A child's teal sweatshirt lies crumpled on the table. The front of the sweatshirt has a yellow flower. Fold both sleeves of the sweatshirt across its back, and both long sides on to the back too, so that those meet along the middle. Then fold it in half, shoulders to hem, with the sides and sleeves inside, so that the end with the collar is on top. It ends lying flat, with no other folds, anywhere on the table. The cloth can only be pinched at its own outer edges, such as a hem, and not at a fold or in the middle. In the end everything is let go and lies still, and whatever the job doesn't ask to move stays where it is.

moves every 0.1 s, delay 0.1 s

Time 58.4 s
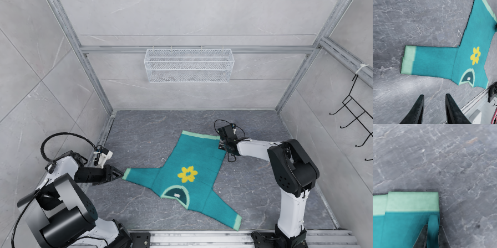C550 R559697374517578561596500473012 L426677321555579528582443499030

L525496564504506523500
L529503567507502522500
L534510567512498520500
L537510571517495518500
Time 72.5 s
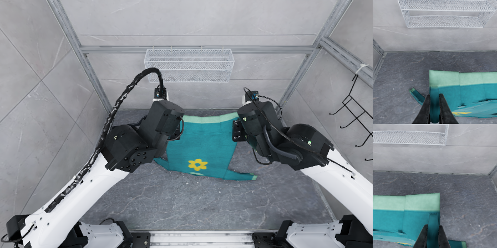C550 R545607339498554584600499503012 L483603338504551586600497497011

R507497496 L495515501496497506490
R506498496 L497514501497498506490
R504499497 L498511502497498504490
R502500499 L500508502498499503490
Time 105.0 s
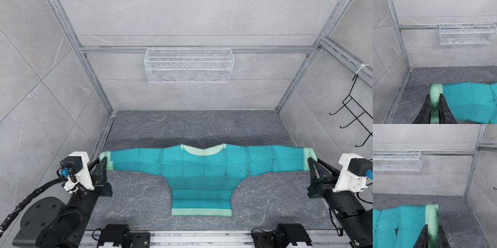C550 R589606304496510599600500504012 L438608305501513599600501499011

R504537562496503500490 L501534560498501499490
R507542568492504500490 L506537564495503499490
R505545569492503501490 L506539565495503499490
R503545568492502501490 L503539565495502499490
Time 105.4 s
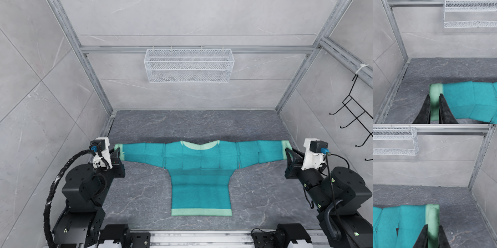C550 R589625323497524597600500504012 L437628324499527596600500501011

R502544568493501501490 L502539566496501499490
R502543569494501501490 L503537567497501500490
R503544571494501501490 L504536569497502500490
R502545571494501501490 L504537570497502499490
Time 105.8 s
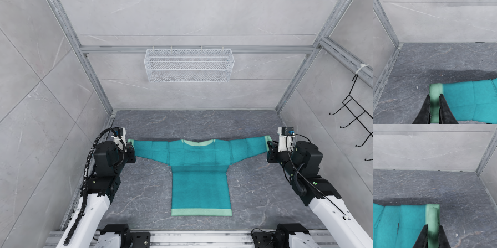C550 R588648345497543590600500503012 L437651345500547588600500501011

R501542572494500502490 L506533572497502499490
R500532573497500502490 L507523574500503499490
R499527574498500502490 L508521575500503498490
R500530564496500502490 L509522566499503498490
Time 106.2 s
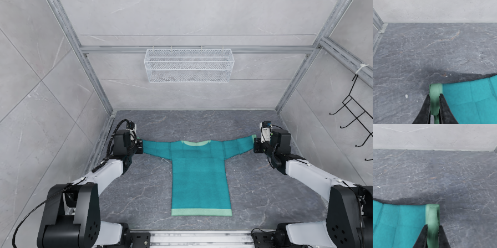C550 R588671366497559581600500504012 L437674365500561579600500501011

R499534555494500503490 L510526558497504498490
R500534540493500503490 L510525542496504498490
R500534530492500503490 L510524532495503498490
R502521516495500502490 L509523520495503498490
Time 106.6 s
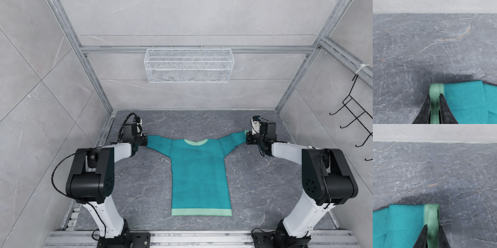C550 R587685383495565576600501505012 L437688382501568574600499500011

R502509508497501502490 L509524513494503498490
R503500502 L508520506496503498490
R503498502 L508515504498502498490
R503498502 L508504504
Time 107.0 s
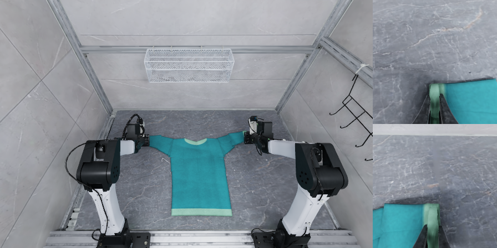C550 R587689385495567574600502505012 L437698385501572570600499500011

R503498502 L508503502
R503499501 L508503500498502498490
R503501500 L508503499497502498490
R502502499 L507503499497502498490
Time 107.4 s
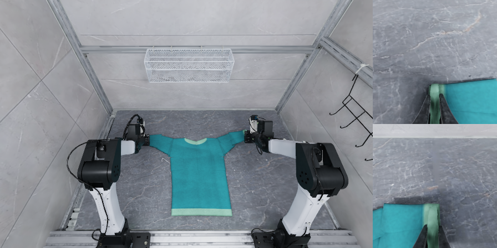C550 R587688386495567574600503504012 L438698386502570571600498499011

R501502499 L505503498497501499490
L503503497
L501503496
L500503497
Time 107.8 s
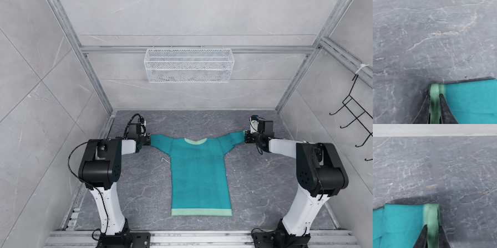C550 R587688386495568573600504504012 L439698387503571570600498498011

L500503497
L500503497
L499503497
L499503497
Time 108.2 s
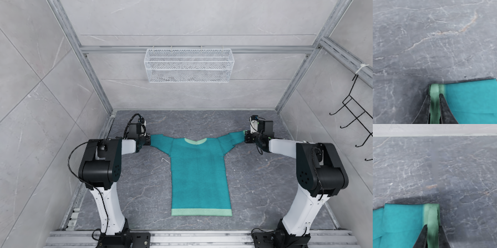C550 R587689386495568573600504504012 L439698386503571570600497498011

L500503497
L500503497
L500503497
L500503497
L500503497
L500502497
L500503497
L500502497
L500502498
L500502498
L500502498
L500502498
R497493498499500497490 L500502495
R494487497499500495490 L500502493499499501490
R486470493497500489490 L499501488499497502490
R479453489497500484490 L500501484499495503490
R471437487498500480490 L498500485500495503490
R470431486499501479490 L498500487500495503490
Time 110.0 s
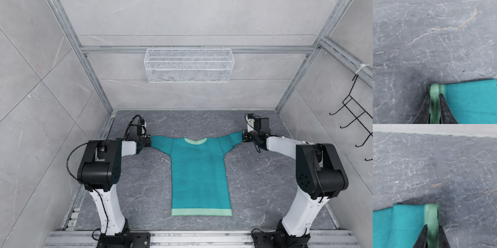C550 R582683385499571571600496505012 L440698383501572570600498500011

R470439484498503479490 L497500492500496502490
R471450481496504479490 L496500495500497502490
R467460478496505480490 L496500497
R464463478496506480490 L496500497
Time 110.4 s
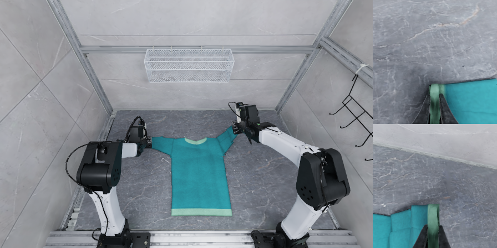C550 R567663384509568573597479508012 L440698382499572570600499502011

R460472479497506481490 L497500497
R458483481497507481490 L497500497
R458501481496507481490 L497500498
R458509482496508481490 L497500498
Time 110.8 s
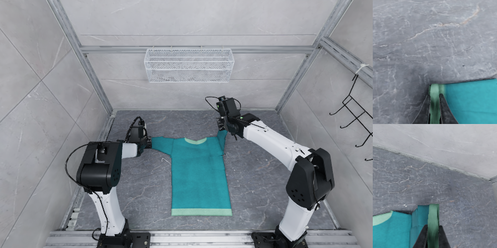C550 R548652381517565574594466509012 L440698381498572570600499503011

R458516484498507482490 L497500499
R459518486499507483490 L497500499
R462525488500507484490
R464529489500507485490
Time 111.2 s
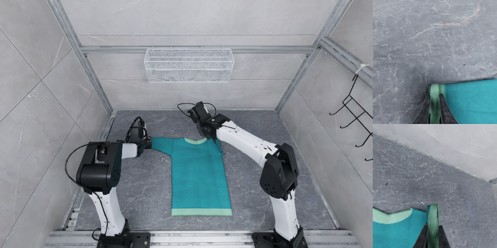C550 R528658379525564572589455509012 L440698381498572570600500504011

R469536489501506486490
R472540489501506487490
R478543490501505489490
R480543492502505491490
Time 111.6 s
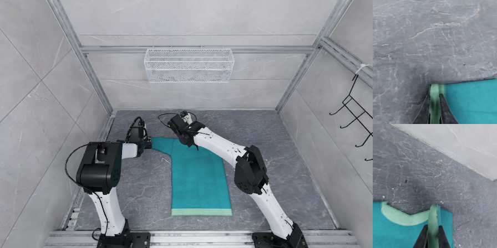C550 R513672378532563571585448508012 L440698381497572570600500504011

R490533492502504492490
R495522493502503493490
R502507493502503494490
R504499495502503495490
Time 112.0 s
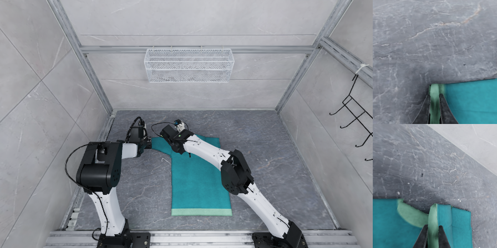C550 R507684377535562571583445507012 L440698381497572570600500504011

R505499494501502495490
R506500493501502494490
R506500493501501494490
R506500493500501494490
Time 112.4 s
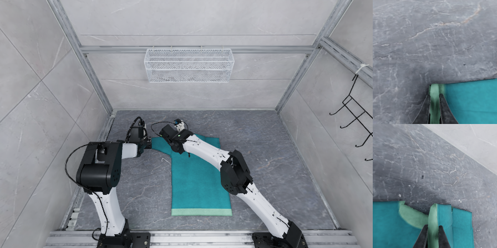C550 R506684378535561571584446505012 L440698381497572570600500503011

R506501493500501494490
R504499495500501495490
R504499497500501497490
R503500499
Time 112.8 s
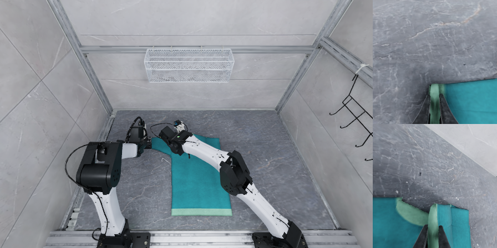C550 R507684376538560571582443504012 L440698381497572570600500503011

hold
hold
hold
hold
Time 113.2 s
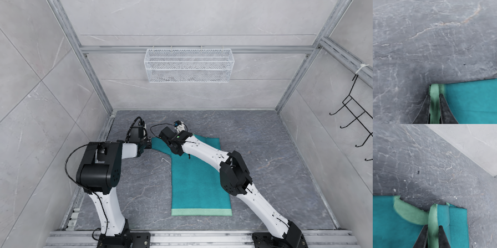C550 R508684376539559571581442504012 L440698381497572570600501503011

R500500501500500500519
R500500501500500500519
R499500501500500500516
hold
hold
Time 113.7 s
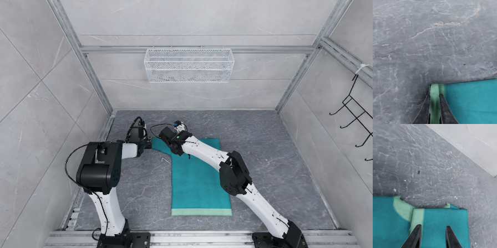C550 R508684376539559571581442504030 L440698381497572570600501503011

hold
hold
hold
R500498500
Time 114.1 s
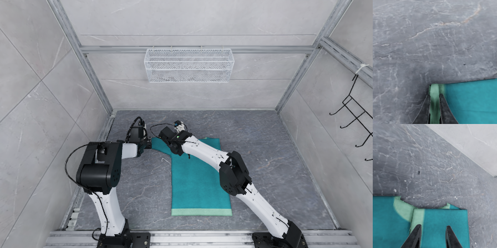C550 R508684376539559571581441504030 L440698381497572570600501503011

R498493498
R496488497
R496478495500498501500
R497471491500497501500
R506473485498490504500
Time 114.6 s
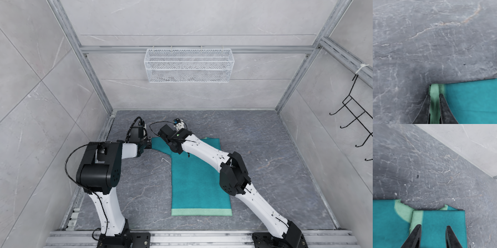C550 R507681376539559571582442504030 L440698381497572570600501503011

R512467481499484509500
R519469480500474519500
R513471489504468531500
R513486493504462536500
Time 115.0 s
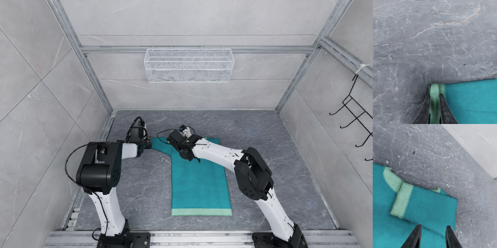C550 R518680365530565570579442520030 L440698381497572570600501503011

R509496496504458538500
R503499493504453538500
R498494489505450538500
R497487485508448539500
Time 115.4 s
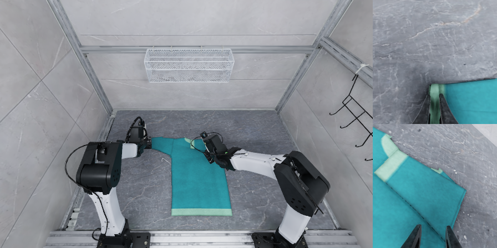C550 R535688359491574567583469546030 L440698381497572570600501504011

R497483481509447539500
R498484477510448536500 L501492499
R498484473511449534500 L502485497500500502490
R493490473512455529500 L505466494500500505490
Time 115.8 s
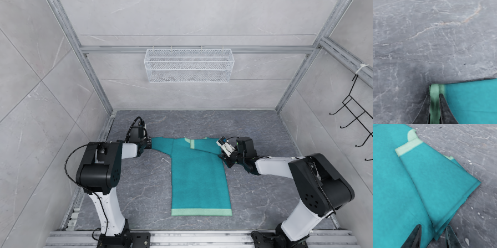C550 R546693356448566554569495572030 L439698380497573569600501504011

R491500470510461524500 L507447495502500508490
R486503474509470518500 L515428501505500510490
R484502478509477514500 L521412510509500512490
R485497484508484511500 L528407518512499512490
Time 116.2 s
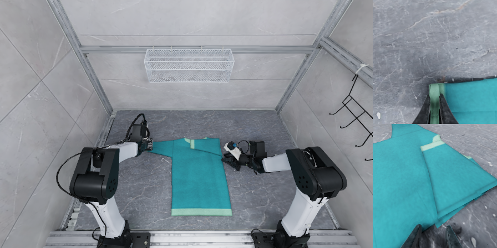C550 R548697352425553540549504587030 L443691373493579561600508501011

R489499486506488508500 L532409517512498513490
R492499486504491506500 L537420512510497513490
R493499486502492505500 L540427508509496513490
R494500486501493504500 L545435507510495512490
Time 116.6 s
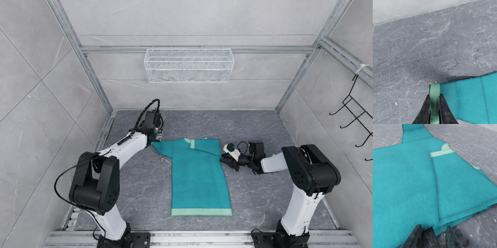C550 R546697352420548537542500591030 L457671375485576564597523496011

R494500485500494504500 L548444507510494511490
R494500485500494504500 L552462508509493511490
R495500486500494504500 L554477507507492511490
R496500488500495504500 L555489508508492510490
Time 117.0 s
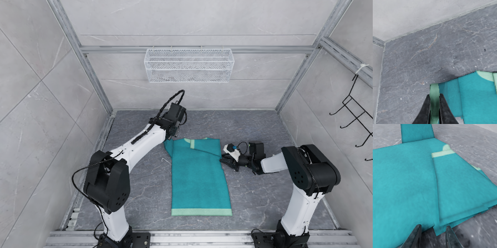C550 R545697351420547537541500591030 L476658374477572566593536493011

R496500491500496503500 L556494510509492508490
R497500493499497502500 L553502511510492506490
R499500496 L552508513511492505490
L548517513511493503490
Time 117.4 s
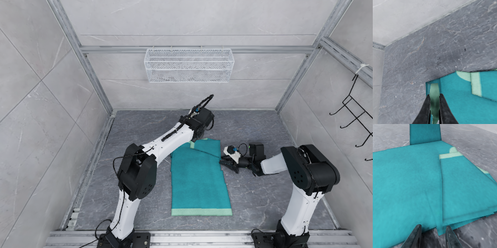C550 R544697349417545534538500593030 L496663374468569565588548492011

L546524512511493502490
R515492495498506499500 L540529512510494500490
R530484492497512497500 L537531512511494498490
R550478488496521494500 L526522512511495497490
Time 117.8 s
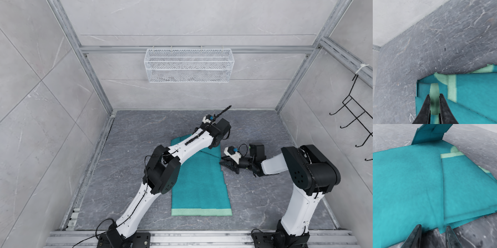C550 R546697347417545534539502592030 L511677374462567564584554493011

R561473491496528491500 L520512513511495495490
R567474492496532489500 L513496514512495494490
R569479491493533489500 L511487515512496493490
R565485490491532490500 L509485513511496493490
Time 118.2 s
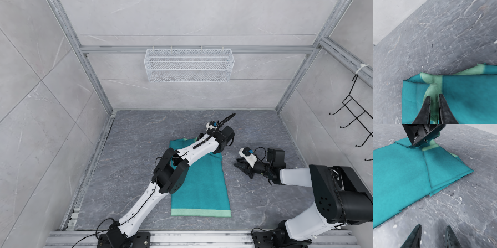C550 R564689341431552551561502579030 L515686374460566564583556495011

R561489489491529491500 L508486512510497494490
R540495491492520493500 L509486512510497494490
R522500495494512495500 L509487512510497494490
R509502498496507497500 L508488511509498495490
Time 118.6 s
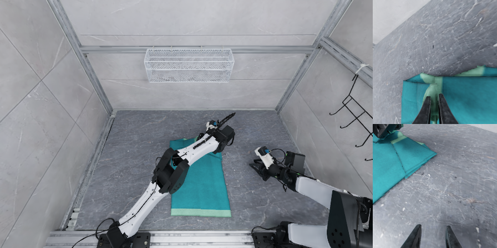C550 R581685338450560563579501561030 L515685374460565565584555497011

R506499502499505498500 L506493508507498497490
R505496504501504498500 L504497505504499498490
R505494505502503498500 L503499503
R504494505502503498500
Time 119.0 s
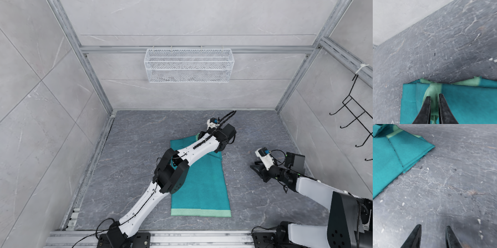C550 R582687337452563562581503559030 L517683377461562568585552502011

R503494505502502498500
R502495504
R501496503
R500497503
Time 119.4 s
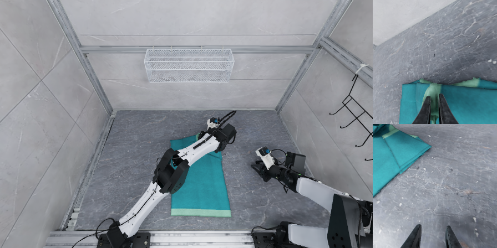C550 R583686337455563563582502557030 L517683377461561569586551503011

R500497503
R500497503
R500497503
R500497502
R500498502
hold
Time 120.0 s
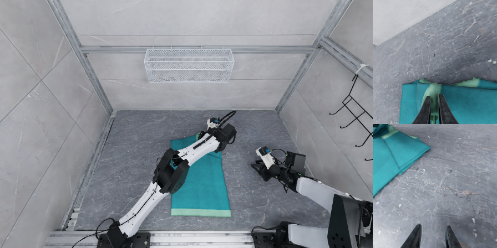C550 R583686338455563563582501557030 L517683377461561569586551503011

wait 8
L500500499500501500520
L500500499500501500520
L500500499500500500516
hold
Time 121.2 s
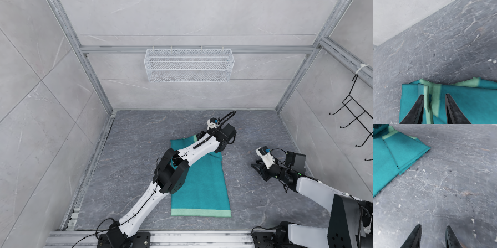C550 R583685338455563564582501557030 L517683377461561569585552502030

L500498499
L500498500
L500497500
L500497499
